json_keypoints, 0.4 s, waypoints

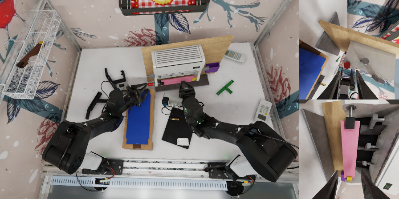R 375 -90 138, 96 15 -22, 22 3 97, 49. L 368 91 140, 71 -67 -21, 34 6 94, 35. Camera 0 5 853, 39 8 -92, 3 -100 -8
{"right": {"points": [259.4, -108.5, 164.4, 367.3, -91.3, 103.8, 382.6, -89.1, 171.5]}, "left": {"points": [282.8, 171.7, 165.0, 377.2, 92.7, 165.6, 358.7, 89.2, 114.1]}}

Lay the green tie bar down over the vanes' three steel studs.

{"right": {"points": [251.5, -171.2, 181.0, 344.4, -155.2, 99.1, 373.9, -155.5, 161.7]}, "left": {"points": [265.2, 187.4, 162.0, 358.8, 107.4, 160.1, 339.1, 104.7, 108.3]}}
